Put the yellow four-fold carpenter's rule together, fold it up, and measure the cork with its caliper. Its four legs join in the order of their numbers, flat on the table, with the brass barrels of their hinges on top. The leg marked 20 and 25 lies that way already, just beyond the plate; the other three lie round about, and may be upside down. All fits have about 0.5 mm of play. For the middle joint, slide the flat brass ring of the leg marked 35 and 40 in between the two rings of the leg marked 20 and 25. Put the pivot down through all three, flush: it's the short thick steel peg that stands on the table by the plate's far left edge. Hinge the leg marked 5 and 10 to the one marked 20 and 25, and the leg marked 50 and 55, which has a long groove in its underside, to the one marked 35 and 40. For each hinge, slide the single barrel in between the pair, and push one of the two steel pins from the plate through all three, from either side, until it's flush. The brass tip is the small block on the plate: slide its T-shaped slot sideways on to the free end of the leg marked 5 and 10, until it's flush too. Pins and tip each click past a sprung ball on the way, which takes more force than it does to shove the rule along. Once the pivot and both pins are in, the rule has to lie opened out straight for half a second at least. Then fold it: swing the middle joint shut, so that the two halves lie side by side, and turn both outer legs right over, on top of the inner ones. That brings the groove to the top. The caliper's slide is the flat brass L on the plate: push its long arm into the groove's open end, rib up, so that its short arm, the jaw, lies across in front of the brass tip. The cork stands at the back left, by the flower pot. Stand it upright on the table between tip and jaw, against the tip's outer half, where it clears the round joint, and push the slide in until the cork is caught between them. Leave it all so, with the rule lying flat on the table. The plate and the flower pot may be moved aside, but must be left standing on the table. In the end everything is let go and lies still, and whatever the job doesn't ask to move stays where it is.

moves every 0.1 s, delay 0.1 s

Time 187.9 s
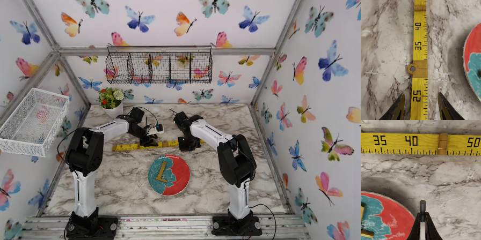C551 R513704373499600507599500513007 L473710386564577506513497401048

R513527521 L553499515502499487500
R504524513 L539495516504498491500
R500522508 L530493515505498493500
R499516503 L520492513505499494500
R499512502 L514492512505499495500
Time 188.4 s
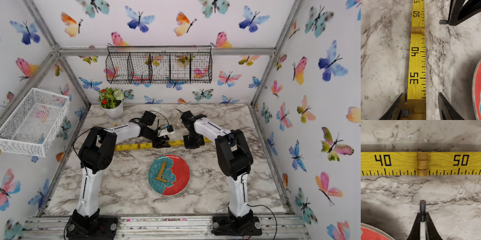C551 R517711377500600507599499513007 L486713387569572506514495401048

R499508501 L510492511504500496500
R500507500 L509492510504500496500
R500508499 L509493509504500497500
R500508498 L508493508504501497500
R500507498 L508494506503501497500
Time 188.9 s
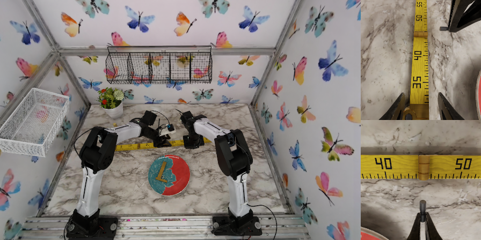C551 R517712378499600508599500513007 L487713389570571508515496401048

R500505498 L506495504502501498500
L504498501
L502499499
hold
hold
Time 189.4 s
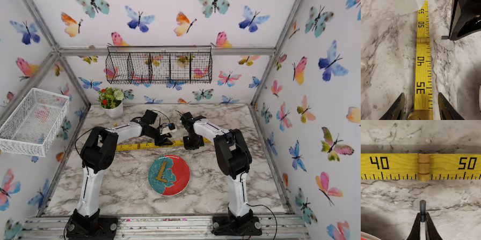C551 R517713378500600507599499513007 L488711390571570509514498401048

hold
R500506504 L500502499
R500510508 L501503499
R499511509 L501503499
R499506508 L502507498
R499498509 L502510498
R499493509503500502500 L502510498
